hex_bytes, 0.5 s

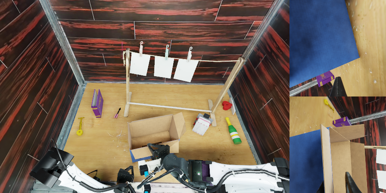R 24 682 249, -63 39 67, -3 -88 48, 27. L -67 781 188, 25 50 82, -15 86 -48, 0. Camera 893, 0 78 63, 100 0 0

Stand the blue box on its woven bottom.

7FD81C5BA7FB81F80AB2B800800800800800800FE8
